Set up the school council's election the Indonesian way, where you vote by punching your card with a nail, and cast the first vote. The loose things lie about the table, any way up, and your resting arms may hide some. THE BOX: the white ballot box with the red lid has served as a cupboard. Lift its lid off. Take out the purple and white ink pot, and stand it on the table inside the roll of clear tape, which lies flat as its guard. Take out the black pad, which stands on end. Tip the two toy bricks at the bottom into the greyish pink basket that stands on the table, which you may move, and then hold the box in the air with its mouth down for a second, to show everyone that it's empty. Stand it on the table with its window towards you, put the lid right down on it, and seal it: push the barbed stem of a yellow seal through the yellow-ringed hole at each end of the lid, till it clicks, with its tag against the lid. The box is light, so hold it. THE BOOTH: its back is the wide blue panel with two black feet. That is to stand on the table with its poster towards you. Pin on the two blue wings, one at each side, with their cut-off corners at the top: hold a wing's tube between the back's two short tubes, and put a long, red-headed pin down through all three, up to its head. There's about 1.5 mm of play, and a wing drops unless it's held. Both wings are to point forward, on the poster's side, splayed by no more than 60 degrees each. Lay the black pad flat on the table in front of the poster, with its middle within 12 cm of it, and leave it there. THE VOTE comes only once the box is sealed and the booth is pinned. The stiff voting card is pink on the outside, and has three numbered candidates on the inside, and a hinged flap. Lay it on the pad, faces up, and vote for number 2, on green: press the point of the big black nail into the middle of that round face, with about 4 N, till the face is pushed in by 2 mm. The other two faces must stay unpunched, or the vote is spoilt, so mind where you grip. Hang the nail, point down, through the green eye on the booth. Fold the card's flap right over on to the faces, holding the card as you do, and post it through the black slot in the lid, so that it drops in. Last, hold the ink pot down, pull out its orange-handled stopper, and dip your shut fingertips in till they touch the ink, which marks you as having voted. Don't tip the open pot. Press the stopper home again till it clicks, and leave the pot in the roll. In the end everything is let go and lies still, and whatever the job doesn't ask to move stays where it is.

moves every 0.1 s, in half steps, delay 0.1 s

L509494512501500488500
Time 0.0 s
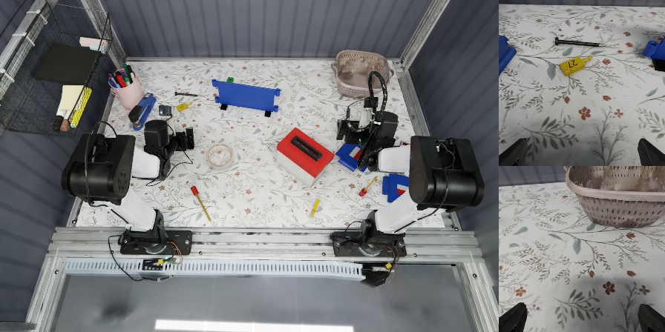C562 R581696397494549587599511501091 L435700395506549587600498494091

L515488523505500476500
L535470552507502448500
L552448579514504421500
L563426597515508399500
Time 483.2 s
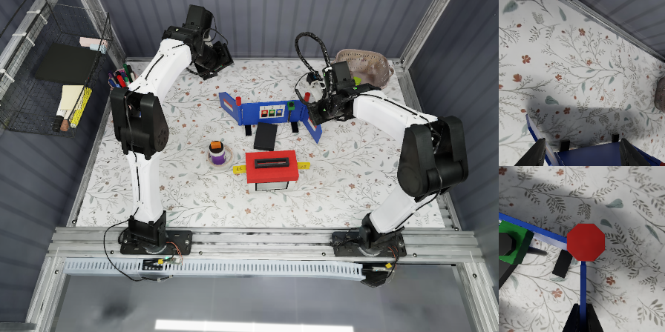C562 R547687397480585548592500539004 L475667431536581547588455511060

L468508460536634542500
L484508453540636538500
L498504452544638534500
L520502451550638529500
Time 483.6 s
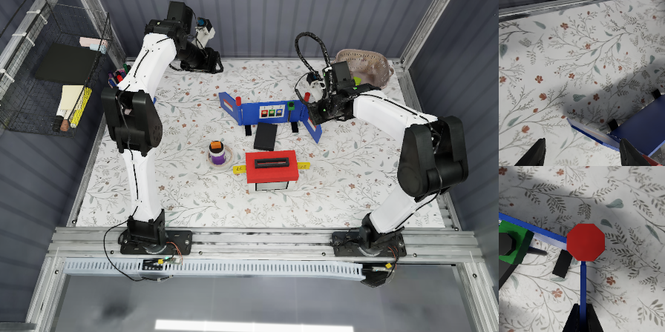C562 R547687397480585548592500539004 L468666429543582538585478452060

L533506448551638525500
L545514442553636521500
L551514441557634517500
L553514441559630511500
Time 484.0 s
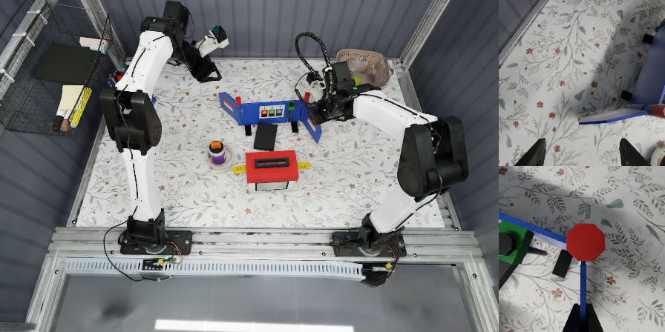C562 R547687397479585548592501539004 L470664424553580530540508409060

L553516439558626507500
L549524443542600504500
L544528452528578499500
L532530462512552497500
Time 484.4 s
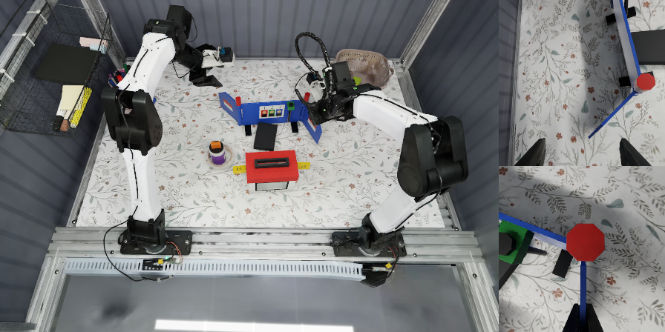C562 R547687397479585548592501539004 L475665420561577522488536407060

L524532469502534496500
L521540471492522494500
L519546473486516495500
L519548477484514495500
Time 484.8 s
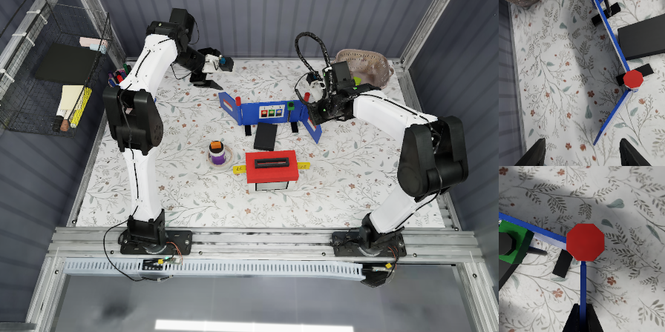C562 R547687397479585548592501539004 L476667419562576519474542413060

L519550479482512495500
L519548477480510493500
L519542477482508493500
L519530475484508493500
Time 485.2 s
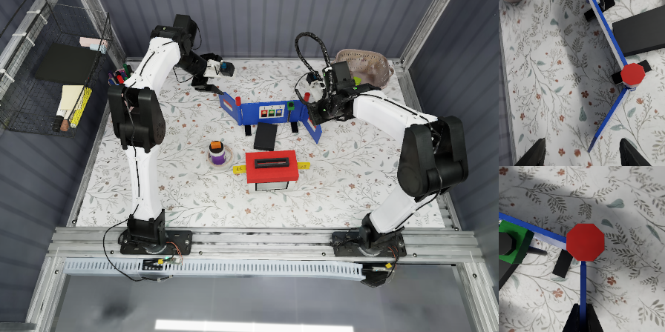C562 R547687397479585548592501539004 L476673419562577515472539412060

L519526475484506493500
L519522475486506493500
L519522475486506493500
L517520475486508493500
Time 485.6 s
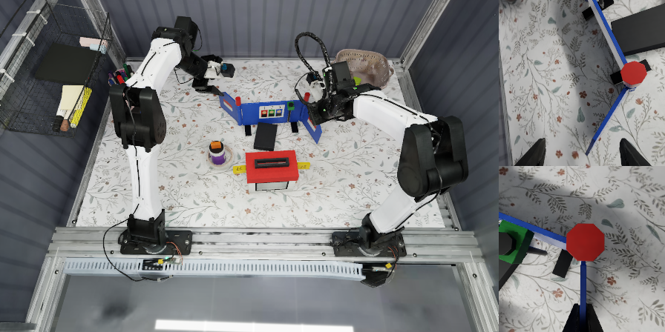C562 R547687397479585548592501539004 L476674420562578514472538412060

L517520475486506493500
L517520475486506493500
L517516475486506493500
L517516475486506493500
L517516475486506493500
L517516475486506493500
L517516475486506493500
L517516475488506493500
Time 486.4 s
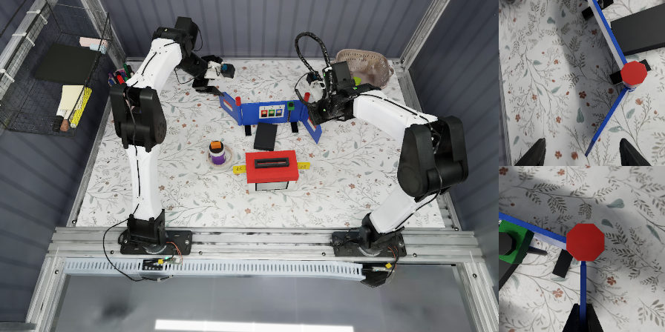C562 R547687397479585548592501539004 L476675419562577513472538412060

L515514477488506493500
L509510482490504495500
L505510486492504496500
L503508488494504498500
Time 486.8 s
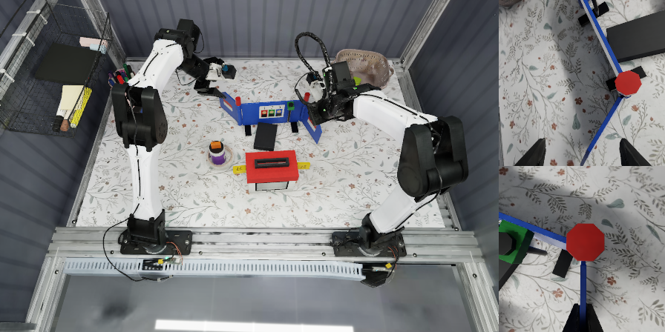C562 R547687397479585548592501539004 L478676418564576510471536411060

L503506488494502498500
L503504490
L503502490
L503502490
L503504490
L503502490
L503502490
L503504490
L503502490
L503502490
L503506490
L504510492494502498500
L504518492492502498500
L504528492490502499500
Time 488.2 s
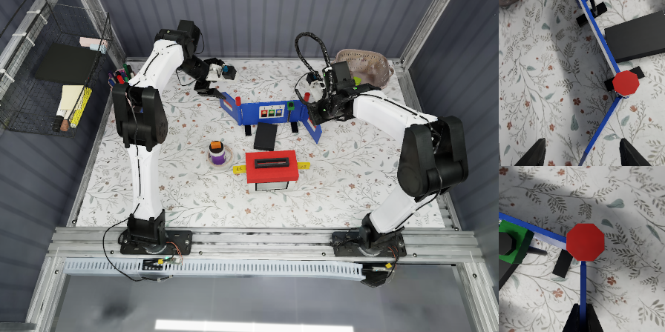C562 R547687397479585548592501539004 L478677418564577509471535411060

L502532492490502499500
L501532490490502499500
L501530490490502499500
L501534490488502499500
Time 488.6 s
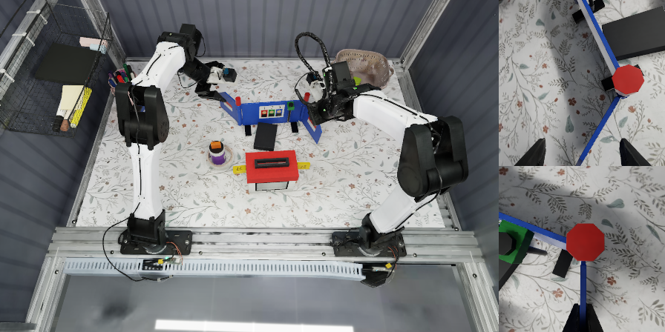C562 R547687397479585548592501539004 L478680418563577507471532410060

L502536492488502499500
L502534492488502499500
L495524486488498499500
L489514483488494499500
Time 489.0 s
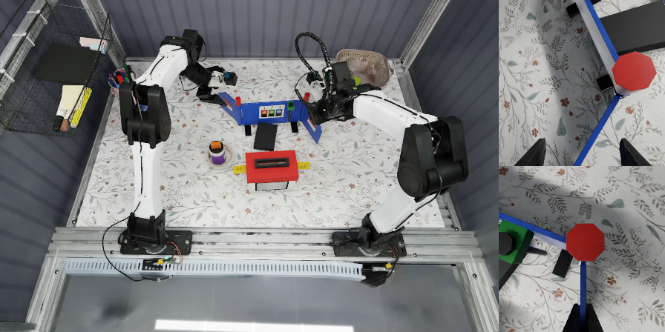C562 R547687397479585548592501539004 L478686418563578503470527408060

L479506477484488499500
L473498475482482501500
L471484473486478499500
L465474472488476499500
